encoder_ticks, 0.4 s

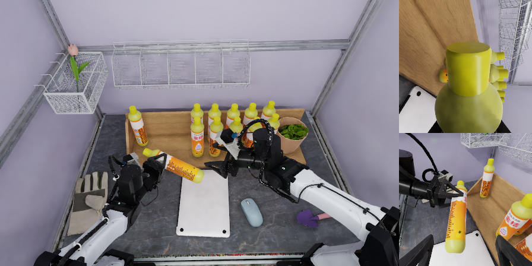R joints 35 79 59 -1 -33 -11, 297 12 280, 34 89 -30, 93 -36 -1, 75. L joints -15 62 23 24 9 -76, 338 185 188, 88 -40 -26, 16 -28 95, 46. Camera -118 55 898, 64 -1 -77, -1 -100 0
2446,2944,2722,2033,1677,1919,75,1882,2752,2310,2319,2155,1185,46

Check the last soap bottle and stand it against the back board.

2446,2944,2722,2033,1677,1919,75,1883,2734,2317,2360,2143,868,0
